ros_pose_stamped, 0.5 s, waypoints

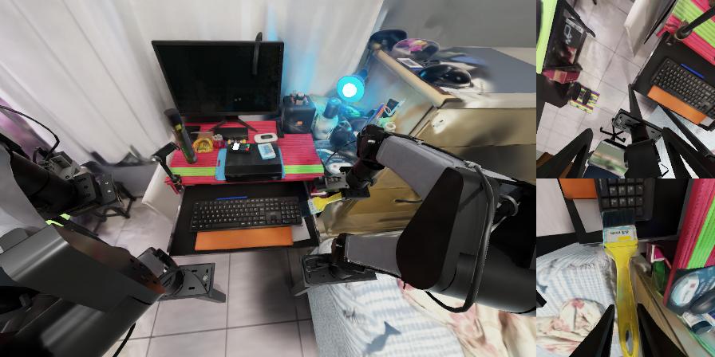R 205 -294 88, 14 -5 -99, 99 -8 14, 32. L 119 351 207, 15 8 -99, 50 -87 0, 92. Camera -85 2 570, 60 -8 -79, -9 -100 4
right_pose: {position: {x: 0.2050, y: -0.2941, z: 0.0884}, orientation: {x: 0.733, y: 0.676, z: 0.032, w: 0.067}}
right_gripper: {position: 0.0317}
left_pose: {position: {x: 0.1185, y: 0.3505, z: 0.2066}, orientation: {x: -0.963, y: -0.257, z: -0.084, w: 0.022}}
left_gripper: {position: 0.0920}

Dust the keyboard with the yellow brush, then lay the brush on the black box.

right_pose: {position: {x: 0.2077, y: -0.2936, z: 0.0861}, orientation: {x: 0.731, y: 0.679, z: 0.036, w: 0.068}}
right_gripper: {position: 0.0000}
left_pose: {position: {x: 0.1194, y: 0.3513, z: 0.2071}, orientation: {x: -0.963, y: -0.257, z: -0.082, w: 0.017}}
